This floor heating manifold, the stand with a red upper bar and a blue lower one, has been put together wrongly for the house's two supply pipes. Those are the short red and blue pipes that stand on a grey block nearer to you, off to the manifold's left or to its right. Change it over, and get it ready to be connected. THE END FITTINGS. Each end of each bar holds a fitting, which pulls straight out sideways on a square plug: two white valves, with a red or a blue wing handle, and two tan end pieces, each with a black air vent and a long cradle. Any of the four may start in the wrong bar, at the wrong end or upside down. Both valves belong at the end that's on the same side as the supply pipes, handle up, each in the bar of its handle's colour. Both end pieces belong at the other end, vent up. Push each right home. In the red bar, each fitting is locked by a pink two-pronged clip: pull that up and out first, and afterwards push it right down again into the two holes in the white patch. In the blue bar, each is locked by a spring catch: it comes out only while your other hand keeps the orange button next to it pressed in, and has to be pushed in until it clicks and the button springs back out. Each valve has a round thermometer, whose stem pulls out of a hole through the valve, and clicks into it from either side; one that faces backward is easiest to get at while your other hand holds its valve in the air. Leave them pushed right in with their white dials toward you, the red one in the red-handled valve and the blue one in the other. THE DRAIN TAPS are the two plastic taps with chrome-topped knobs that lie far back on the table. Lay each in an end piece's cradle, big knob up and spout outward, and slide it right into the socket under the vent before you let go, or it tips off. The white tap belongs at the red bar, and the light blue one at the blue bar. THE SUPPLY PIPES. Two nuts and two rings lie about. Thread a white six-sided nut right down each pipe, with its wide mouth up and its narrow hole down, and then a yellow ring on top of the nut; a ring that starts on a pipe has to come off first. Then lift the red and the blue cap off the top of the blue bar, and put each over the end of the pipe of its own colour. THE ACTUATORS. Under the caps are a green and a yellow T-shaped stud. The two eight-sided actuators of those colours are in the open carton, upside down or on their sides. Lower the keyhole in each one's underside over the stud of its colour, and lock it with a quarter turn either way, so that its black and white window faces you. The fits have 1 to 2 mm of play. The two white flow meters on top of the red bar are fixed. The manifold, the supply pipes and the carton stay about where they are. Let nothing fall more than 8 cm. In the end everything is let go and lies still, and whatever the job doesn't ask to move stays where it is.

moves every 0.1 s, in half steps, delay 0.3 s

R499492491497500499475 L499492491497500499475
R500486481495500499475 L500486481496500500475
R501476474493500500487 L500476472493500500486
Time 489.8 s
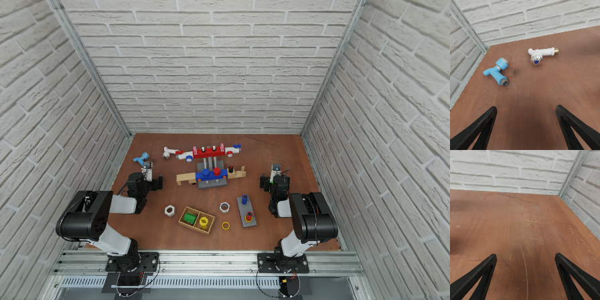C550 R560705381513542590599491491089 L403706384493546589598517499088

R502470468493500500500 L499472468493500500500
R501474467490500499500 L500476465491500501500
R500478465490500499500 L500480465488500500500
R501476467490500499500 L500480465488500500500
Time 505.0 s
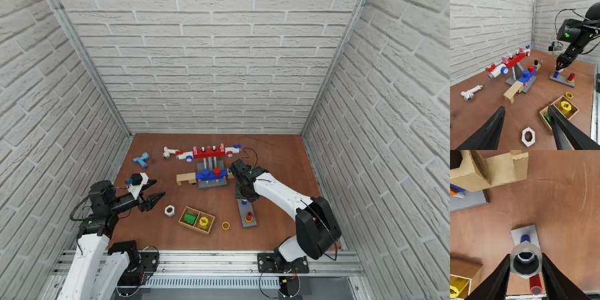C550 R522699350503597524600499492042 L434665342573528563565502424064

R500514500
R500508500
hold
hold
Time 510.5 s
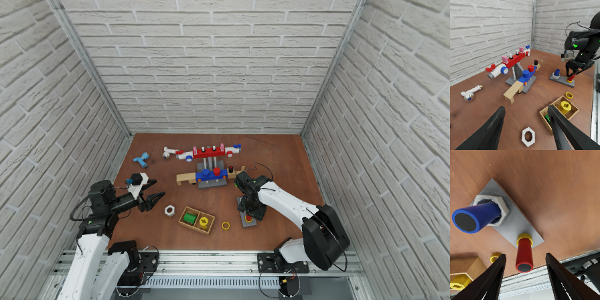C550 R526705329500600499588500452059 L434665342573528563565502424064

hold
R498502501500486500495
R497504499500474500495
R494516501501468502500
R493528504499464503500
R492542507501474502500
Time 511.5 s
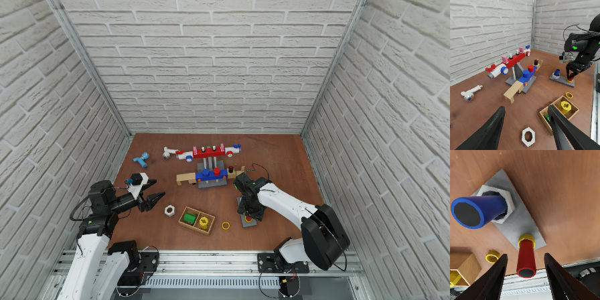C550 R525709329498600500594502465055 L434665342573528563565502424064

R505522497496498498500
R507514496
R506512494
R505510497
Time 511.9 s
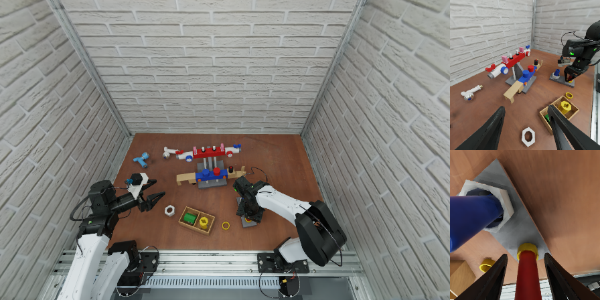C550 R525714329498600500594502465055 L434665342573528563565502424064

R505510497
R505510497
R505510497
R503510498
R503508498
R500504500
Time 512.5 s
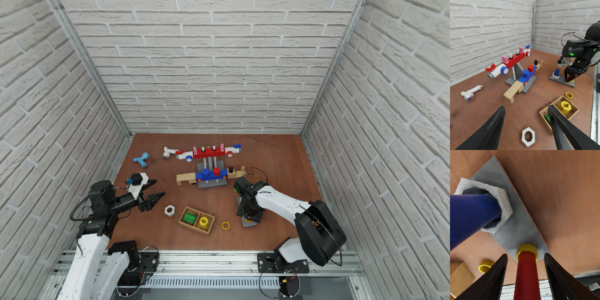C550 R525714329498600499594501465055 L434665342573528563565502424064

hold
hold
hold
R500500500500500500460
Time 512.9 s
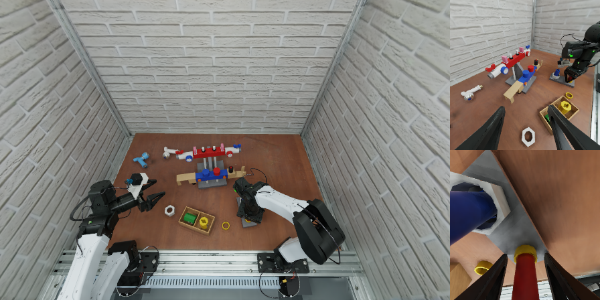C550 R525715328499600498594500466055 L434665342573528563565502424064

R500500500500500500460
R500500500500500500464
R500500500500500500469
R500500500500500500469
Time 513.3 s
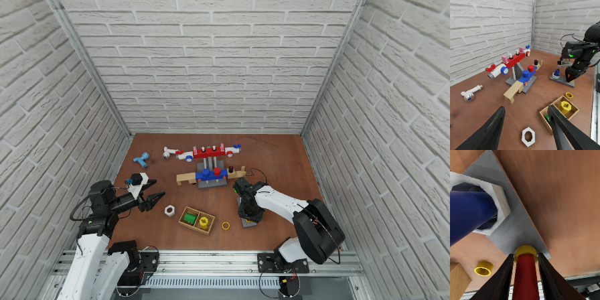C550 R525715328499600498594500467032 L434665342573528563565502424064

R500500500500500500469
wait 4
R502484496499500498490
R506472494496500498490
R506456491495500496490
R510442489495502496490
R509436488
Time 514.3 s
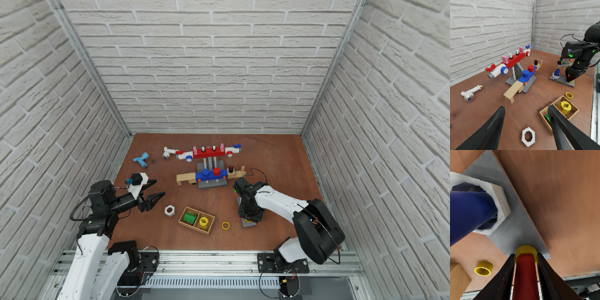C550 R525715328499600498594500467032 L434665342573528563565502424064

R509434488
R509434488
R510436489
R505440497500502500490
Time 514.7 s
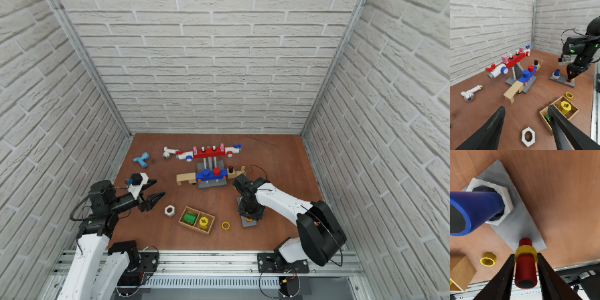C550 R525708328500600497594499467032 L435665342573528563565502424064

R499444503504502502490
R499458503
R501470502
R502478499
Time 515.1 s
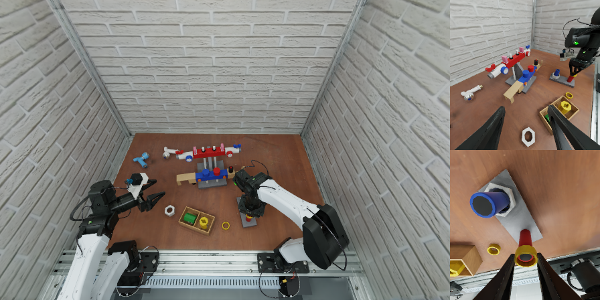C550 R525701328500600496594499467032 L435665342573528563565502424064

R500480500
R498480501
R499480503
R499482503
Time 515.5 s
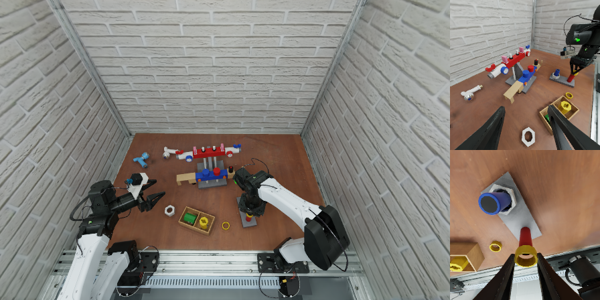C550 R525699328500600496594499467032 L435665342573528563565502424064

R499490503
hold
hold
hold
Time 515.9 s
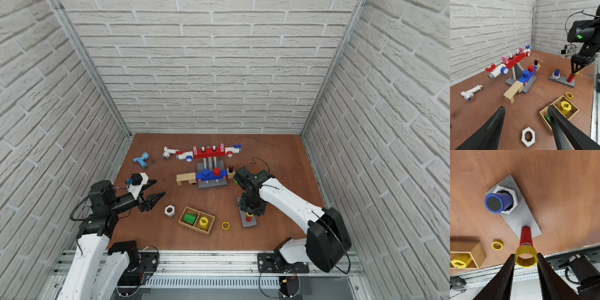C550 R525697328499600498594501467032 L435665342573528563565502424064

R499482510499508498490
R498464520499514498490
R491458562503526498490
R490468595505540497490
R490506607501542495490
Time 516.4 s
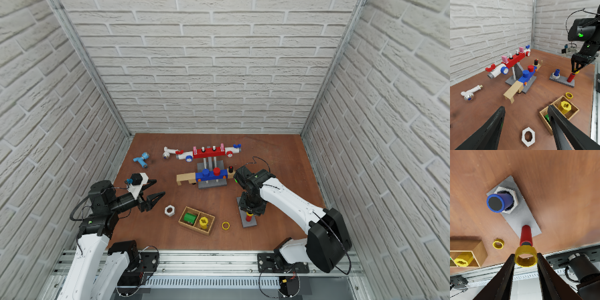C550 R524694330498600499594502465032 L435665342573528563565502424064

R488538603501540495490
R494556564499524494490
R500558535500510496490
R501536518
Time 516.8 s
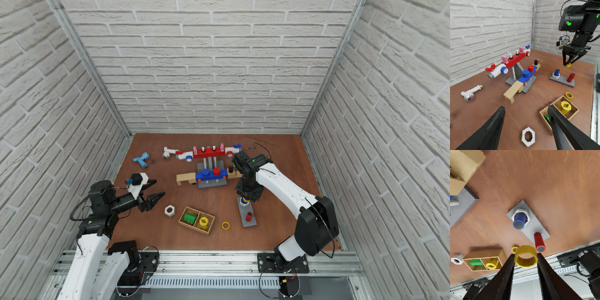C550 R521691344498600500585502448032 L435665342573528563565502424064

R507528508
R508522505
R509522504
R510520501497502495490
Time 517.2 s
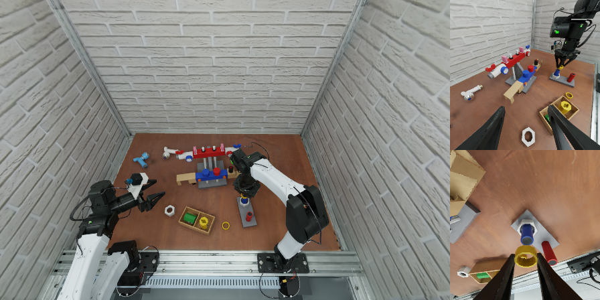C550 R520695348498600501583502444032 L435665342573528563565502424064

R510520501497502495490
R510518501497502495490
R507514500
R504508502
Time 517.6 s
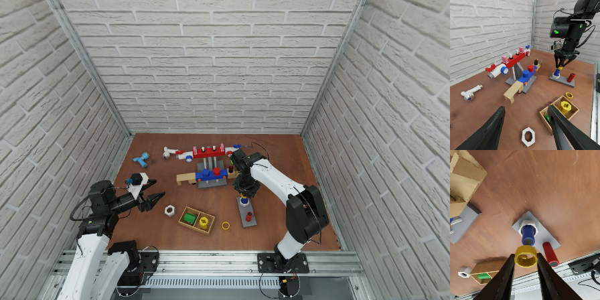C550 R520696349498600501583502444032 L435665342573528563565502424063

hold
hold
hold
hold
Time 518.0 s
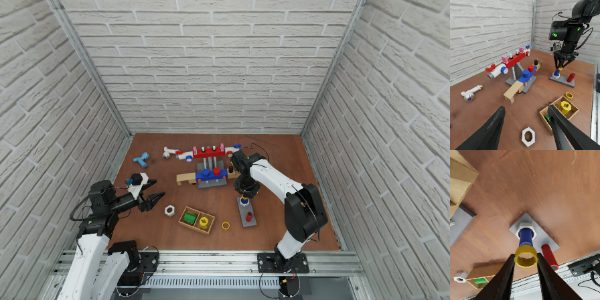C550 R521698349500600500583500444032 L435665342573528563565502424063

R500510500499502503490
R498522501499506505490
R498520501498504504490
R494510501
R491502501
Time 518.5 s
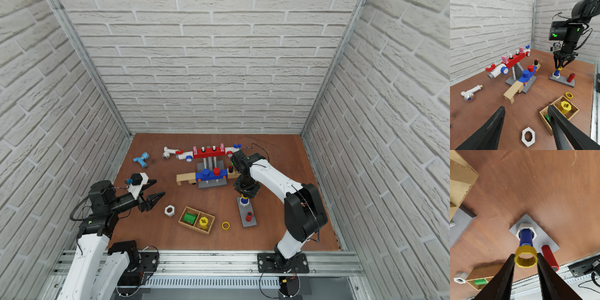C550 R522699349500600500582500443032 L435665342573528563565502424063

R495502499
R493506500
R493510500
R493514500
R493520500
R493520500
R493520500
R493520500
R493520500
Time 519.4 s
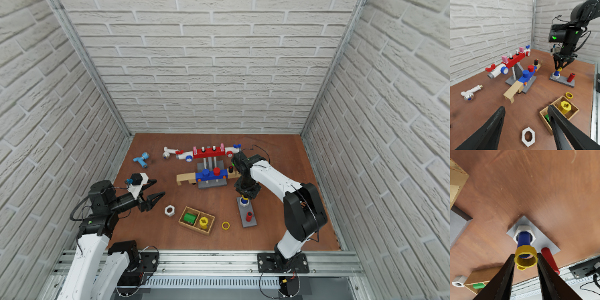C550 R522700349500600500581500442032 L435665342573528563565502424063

R493520500
R493520500
R493520500
R493520500
R493520500
R493520500
R493520500
R493520500
R493520500
R493508497497502502490
R496498493496502500490
R497488490494502501490
R498478489493502500490
R494480494
R493480500499500503490
